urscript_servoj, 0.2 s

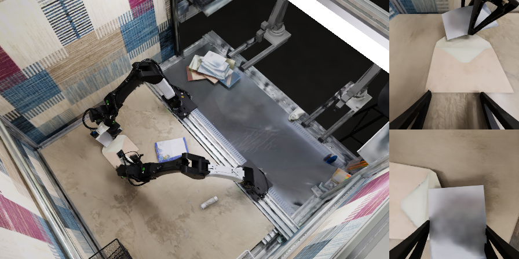R joints -12 106 70 -32 -4 -23, 407 -377 46, 36 -1 -93, 20 -98 9, 85. L joints -40 152 123 -14 35 32, 429 -190 14, 6 -82 -57, -100 -6 -2, 85. Camera 485 467 1491, -28 -35 -89, -77 63 0
servoj([-0.2100, 1.8523, 1.2163, -0.5650, -0.0633, -0.4090]) # right
rq_move(21) # right
servoj([-0.6979, 2.6575, 2.1392, -0.2489, 0.6117, 0.5560]) # left
rq_move(21) # left

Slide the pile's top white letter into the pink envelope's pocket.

servoj([-0.1557, 1.8625, 1.1725, -0.4951, -0.0113, -0.3899]) # right
rq_move(57) # right
servoj([-0.6943, 2.6711, 2.1594, -0.2724, 0.6284, 0.5412]) # left
